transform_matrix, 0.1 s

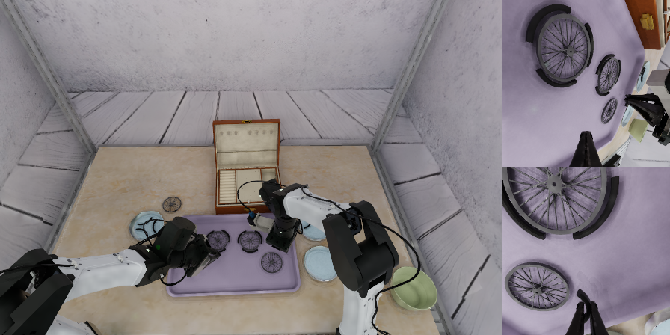R 295 -157 33, -2 -2 -100, 87 -50 -1, 7. L 255 36 63, 36 -63 -69, 35 -59 72, 0. Camera -120 -51 869, 66 -2 -75, -1 -100 1
right matrix: 0.499 0.866 -0.018 0.295 0.866 -0.499 -0.015 -0.157 -0.022 -0.008 -1.000 0.033; gripper: 0.007
left matrix: 0.866 0.350 0.357 0.255 0.500 -0.595 -0.630 0.036 -0.008 0.724 -0.690 0.063; gripper: 0.000

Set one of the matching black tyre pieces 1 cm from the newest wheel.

right matrix: 0.498 0.867 -0.011 0.295 0.867 -0.498 -0.002 -0.153 -0.007 -0.008 -1.000 0.034; gripper: 0.004
left matrix: 0.866 0.350 0.357 0.255 0.500 -0.595 -0.629 0.036 -0.008 0.723 -0.690 0.063
